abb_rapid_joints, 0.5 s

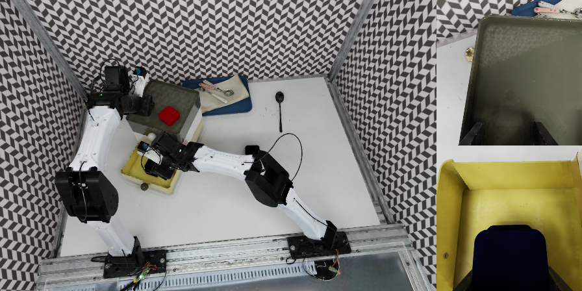R joints 57 137 114 -26 -5 -6, 320 226 64, 27 58 -77, 91 -42 0, 57. L joints -6 105 102 -48 9 12, 484 239 221, 59 -21 -78, -35 -94 -1, 43. Camera -116 29 942, 49 -3 -87, -9 -100 -2
T_ROB_R: MoveAbsJ [57.1,137.2,114.1,-26.3,-4.6,-6.4], vmax, fine, tool0;
T_ROB_R: g_MoveTo 56.8;
T_ROB_L: MoveAbsJ [-5.6,104.6,101.6,-48.3,8.9,12.5], vmax, fine, tool0;
T_ROB_L: g_MoveTo 43.0;

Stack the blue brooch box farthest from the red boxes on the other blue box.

T_ROB_R: MoveAbsJ [57.2,139.6,115.3,-24.8,-4.7,-6.5], vmax, fine, tool0;
T_ROB_R: g_MoveTo 16.2;
T_ROB_L: MoveAbsJ [-5.5,106.8,100.6,-50.5,8.6,12.9], vmax, fine, tool0;
T_ROB_L: g_MoveTo 44.2;
